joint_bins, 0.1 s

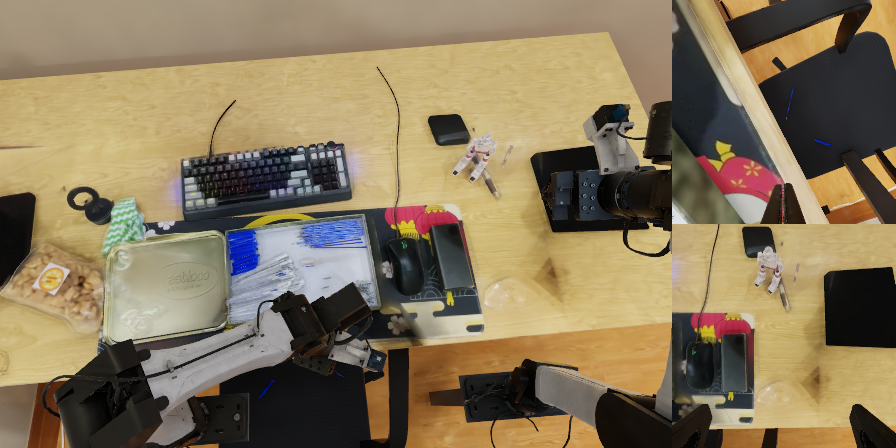R joints -12 76 97 -83 -5 -11, 276 -355 637, 47 -1 -88, 0 -100 1, 95. L joints -64 91 54 -46 7 50, 108 41 380, -5 -18 -98, -91 42 -3, 3. Camera 9 28 1214, 39 -2 -92, -7 -100 -1

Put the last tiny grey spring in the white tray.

128 128 128 128 128 128 255 136 129 131 128 128 126 0
